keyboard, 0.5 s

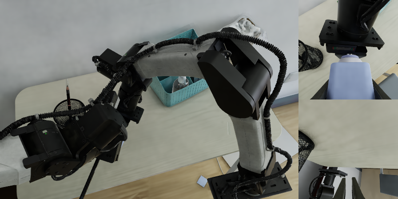R -92 673 315, -35 82 -46, 92 21 -33, 10. L -95 592 270, 19 81 55, 95 -1 -31, 57. Camera 739, 1 85 53, 100 -1 0

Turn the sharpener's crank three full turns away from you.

R> d49 r39 s9 x1 L> x41
